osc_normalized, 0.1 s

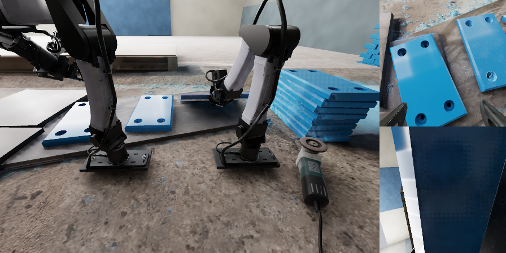R 390 -170 87, 90 -5 -44, -44 -2 -90, 30. L 205 422 239, 67 -14 -73, -19 -98 2, 91. Camera -416 4 419, 84 -4 -54, -4 -100 1

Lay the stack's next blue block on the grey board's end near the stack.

[0.002, 0.000, -0.020, 0.002, -0.009, -0.003, 1.00, 0.000, 0.000, 0.000, 0.000, 0.000, 0.000, -1.00]
